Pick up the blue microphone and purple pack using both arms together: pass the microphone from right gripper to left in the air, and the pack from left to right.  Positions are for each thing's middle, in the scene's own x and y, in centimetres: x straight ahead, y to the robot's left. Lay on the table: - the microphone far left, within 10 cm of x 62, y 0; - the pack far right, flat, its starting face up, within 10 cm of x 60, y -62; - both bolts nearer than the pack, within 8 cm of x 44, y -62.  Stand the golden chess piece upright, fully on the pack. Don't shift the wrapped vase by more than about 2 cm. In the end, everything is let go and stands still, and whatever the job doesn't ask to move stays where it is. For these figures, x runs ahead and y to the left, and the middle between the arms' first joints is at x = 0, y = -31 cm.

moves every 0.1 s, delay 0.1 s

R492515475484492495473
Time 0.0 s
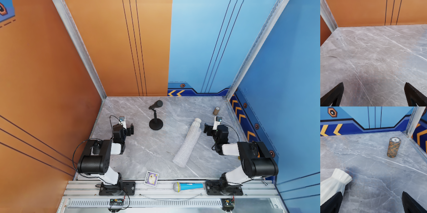C549 R593705384510541590599503487093 L434706384494540591600505504092

R484530449468484490473
R475506435468477485484
R469484430472473483500
R460470433476471482500
R456464438478471482500
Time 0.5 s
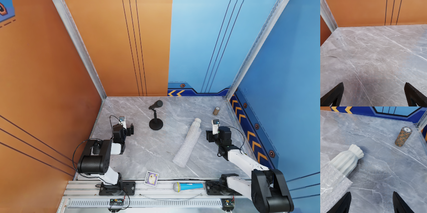C549 R586699368500558582599489507065 L434706384494540591600505504092

R448475441476470481500
R445486441474470479500
R443499440474470477500
R444504440475470477500
R454511436476471476500
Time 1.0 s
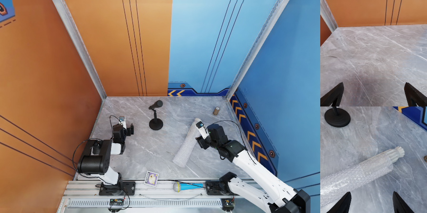C549 R558685349478575563580477555065 L434706384494540591600505504092

R462512433477472477500
R472513427479473479500
R477512424480474480500
R484515419480474481500
R487517417480474481500
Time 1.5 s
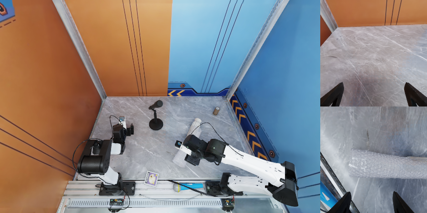C549 R539691322481594530540480589065 L434706384494540591600505504092

R492517419481474482500
R493517422482475482500
R496513438486481485500
R498509451489486488500
R501502473493493493500
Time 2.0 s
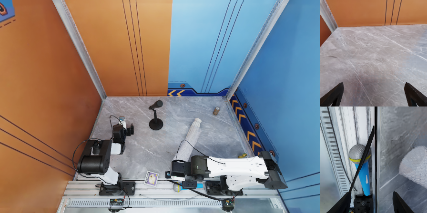C549 R532699293496600506501494600065 L434706384494540591600505504092

R503497486496497496500
R504495494498500498500
R504495496
R504495496
R503495496
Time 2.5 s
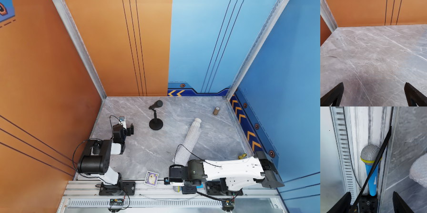C549 R532700288499600502496498600065 L434706384494540591600505504092

R503496496
R502497497
R502499499
hold
hold
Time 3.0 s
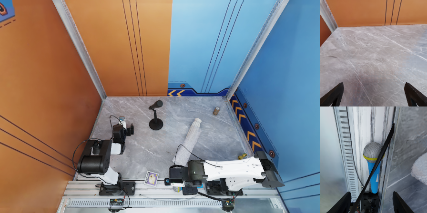C549 R533699287501600501496499600065 L434706384494540591600505504092

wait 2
R491512502500499504500
R484525503500498508500
R491544503500498506500
R501557504500498502500
R502553503
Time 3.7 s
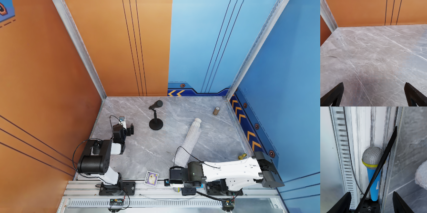C549 R533706287499600501496499600065 L434706384494540591600505504092

R497544503500499501500
R496534502500499501500
R500531502500499500500
R503523502
R503515502
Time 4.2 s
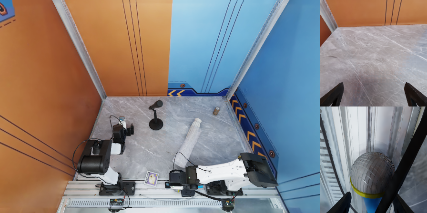C549 R534721287501600501496499600065 L434706384494540591600505504092

R501509502
R502507502
R504507502
R505507502
R504506501
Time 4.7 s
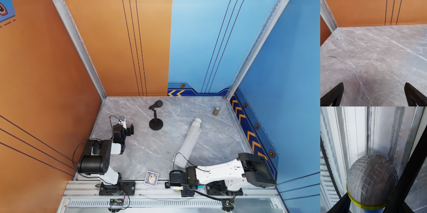C549 R534722288500600501496499600065 L434706384494540591600505504092

R502504501
R501502501
hold
hold
hold
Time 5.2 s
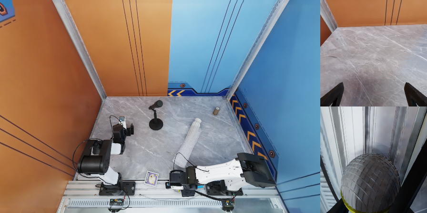C549 R535724288501600501495499600065 L434706384494540591600505504092

hold
R500500500500500500460 L500500500500500500473
R500500500500500500460 L500500500500500500473
R501500500500500500460 L500500500500500500485
R500500500500500500467
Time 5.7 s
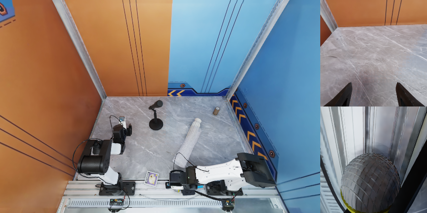C549 R535724288501600501495499600033 L434706384494540591600505504066

R500500500500500500468
R500500500500500500468
R506488497497511499490 L508512482488505496500
R513476494493521499490 L516524464475509492500
R507456495490531505490 L523506452473513488500
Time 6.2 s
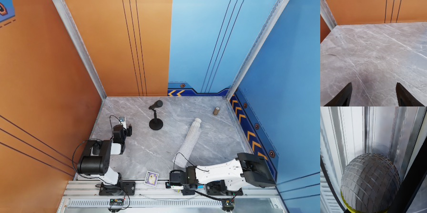C549 R535723288501600500498500600033 L435708383496545589600504503066

R500440497489537511490 L526487447475514485500
R490433502488539515490 L526469446478514483500
R487434507488540517490 L526460447479515481500
R486441515487540516490 L527462444477515481500
R486447521486540516490 L529465442475515480500
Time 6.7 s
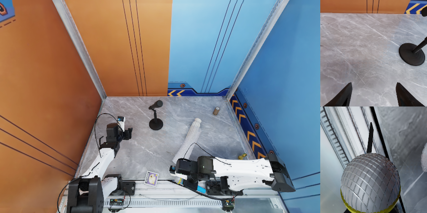C549 R534702290482598491539516591033 L442693368517558579598489487066

R481451531486540518490 L533466441475515480500
R477454537486540519490 L535465442475515480500
R474459547487540520490 L539464446477514481500
R470462555488540522490 L542463449478514481500
R468466563489541522490 L547466452479514481500
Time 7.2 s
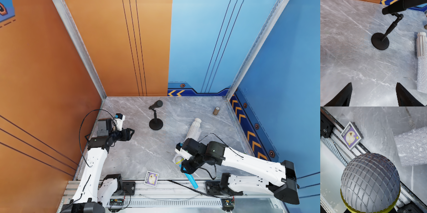C549 R530689306459591493575538554033 L452675352542568561591466476066

R467468568489541522490 L552467455479514480500
R467468570490541523490 L556470460479513480500
R467467572491541523490 L557470464480512481500
R469468569493538522490 L559473472484511482500
R471468568494536521490 L559474479488509483500
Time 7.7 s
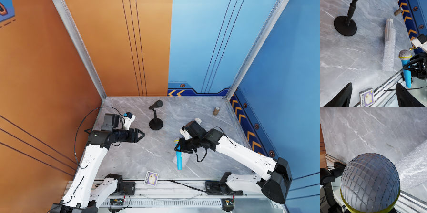C549 R523685330444583506583556502033 L472663339565567536576443468066

R475471556497528518490 L560488488491507486500
R478473545499521515490 L561496496495505488500
R483475530501513511490 L557511504497502491500
R487477520503508509490 L552525509498499495500
R490478514505505507490 L545531512498497497500
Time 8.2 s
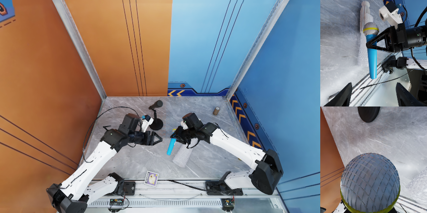C549 R518682345439577517572564473033 L496664332577561518563431465066

R491480512505503506490 L542530512500497498500
R492481511505502505490 L533524510500497499500
R492481511506502505490 L525518508501498499500
R493483510505501505490 L515508507502498498500
R495489507504501503490 L508502506502498498500
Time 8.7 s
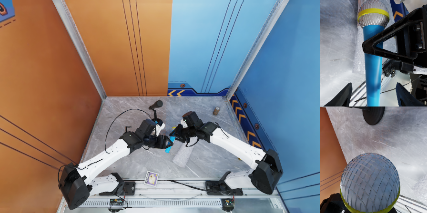C549 R516679347436574520569567472033 L509677333576564514564430468066

R498494503 L504498505502498498500
R500498502 L502499503
L502500502
hold
hold
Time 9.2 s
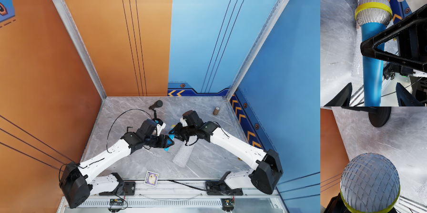C549 R515677348435572522567569473033 L511677334577562516563430468066

hold
hold
hold
hold
L500500500500500501460
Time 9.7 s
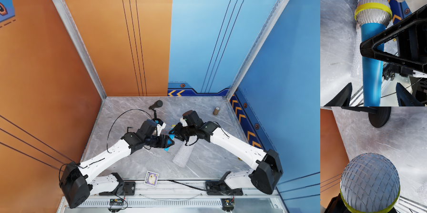C549 R515677349435572522567569473033 L511677334577562516563430468066

L500500500500500501460
L500500500499500500460
L501498499499501499474
L501498499500501499475
L501498499500501499475
